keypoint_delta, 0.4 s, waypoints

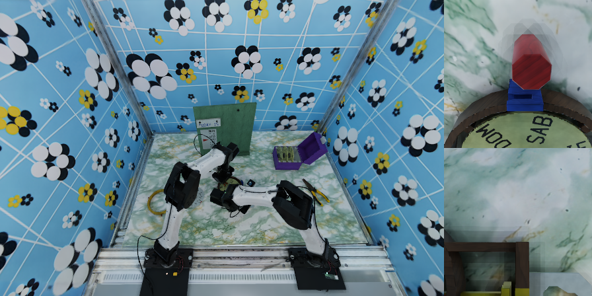R 100 868 379, 38 80 46, 76 1 -65, 15. L -6 841 472, 0 100 0, 66 0 76, 19. Camera 893, -1 77 64, 100 2 0

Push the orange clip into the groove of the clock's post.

R501500499512502487488502506 L505496502491500489516501517
